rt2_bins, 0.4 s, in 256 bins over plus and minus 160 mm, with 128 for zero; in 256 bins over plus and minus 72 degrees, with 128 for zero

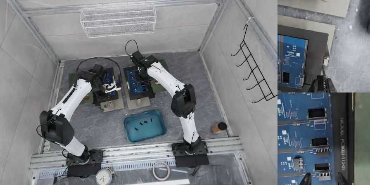R 410 -70 160, 27 3 -96, 8 -100 0, 32. L 305 154 167, 8 -18 -98, -95 -32 -2, 12. Camera -112 -12 973, 47 -2 -88, -8 -100 -1

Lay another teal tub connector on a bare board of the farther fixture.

0 40 130 118 128 124 114 161 155 160 110 126 128 127 238
